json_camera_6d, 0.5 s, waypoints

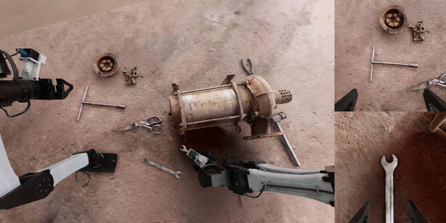R 143 230 695, -44 -12 89, 59 -79 18, 54. L -404 -90 509, 4 -24 97, 100 4 -3, 95. Camera 774, -2 -25 -97
{"right": {"position": [0.143, 0.230, 0.695], "rotation": [-0.680, -0.602, -0.418, 0.587, -0.789, 0.181], "gripper": 0.054}, "left": {"position": [-0.404, -0.090, 0.509], "rotation": [0.031, -0.969, -0.245, 0.999, 0.040, -0.030], "gripper": 0.095}}

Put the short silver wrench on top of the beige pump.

{"right": {"position": [0.142, 0.239, 0.727], "rotation": [-0.673, -0.605, -0.425, 0.589, -0.786, 0.187], "gripper": 0.054}, "left": {"position": [-0.404, -0.090, 0.509], "rotation": [0.031, -0.969, -0.245, 0.999, 0.040, -0.030], "gripper": 0.095}}
